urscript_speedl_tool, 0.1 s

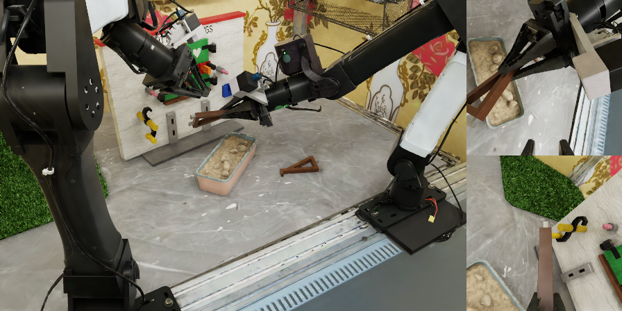R -16 374 714, -93 36 0, -22 -59 78, 11. L -64 292 642, 67 70 26, 67 -40 -63, 20. Camera 545, 0 56 83, 100 0 0

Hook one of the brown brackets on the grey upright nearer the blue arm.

speedl(in_tool([-0.047, 0.027, 0.014, -0.26, -0.32, 0.56]), a=5) # right
rq_move(255) # right
speedl(in_tool([0.000, 0.000, 0.000, 0.00, 0.00, 0.00]), a=5) # left
rq_move(202) # left
